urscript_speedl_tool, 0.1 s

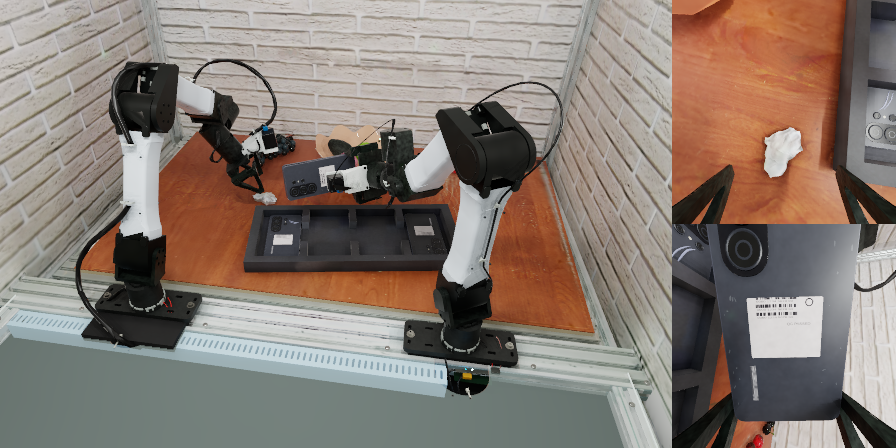R 35 553 966, -54 33 77, -12 -94 32, 78. L -200 636 1062, 54 84 7, 16 -2 -99, 91. Camera 701, 0 59 81, 100 0 0

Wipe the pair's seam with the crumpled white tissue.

speedl(in_tool([0.000, 0.000, 0.000, 0.00, 0.00, 0.00]), a=5) # right
rq_move(149) # right
speedl(in_tool([0.002, -0.006, -0.002, 0.00, 0.00, 0.00]), a=5) # left
rq_move(1) # left
